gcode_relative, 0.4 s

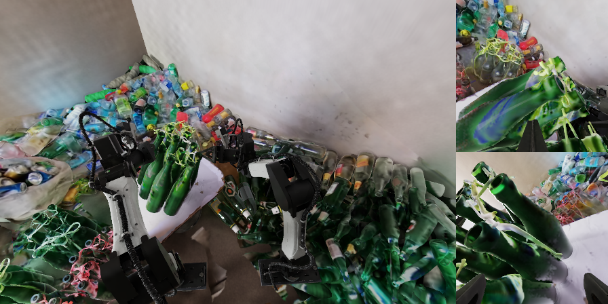R 414 95 186, 22 97 -12, 59 -23 -77, 93. L 365 276 296, 87 -23 -44, -2 -90 44, 0. Camera -110 31 827, 64 -4 -77, -5 -100 1

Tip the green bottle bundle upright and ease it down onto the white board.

T1 G91 G1 X3.2 Y-1.9 Z-16.4 A-1.7 B3.4 C-1.7 S94.0
T2 G91 G1 X-1.1 Y-3.5 Z-2.1 A-0.7 B0.4 C-0.7 S0.0
